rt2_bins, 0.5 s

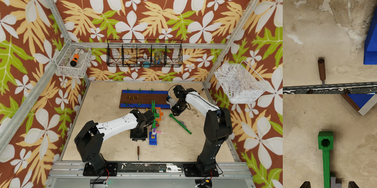R 354 -201 82, 4 2 -100, 65 -76 1, 42. L 153 69 88, -15 -6 -99, 1 -100 6, 34. Camera -109 64 874, 63 0 -78, 0 -100 1

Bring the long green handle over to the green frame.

0 128 128 128 128 128 128 138 127 128 128 128 128 128 163
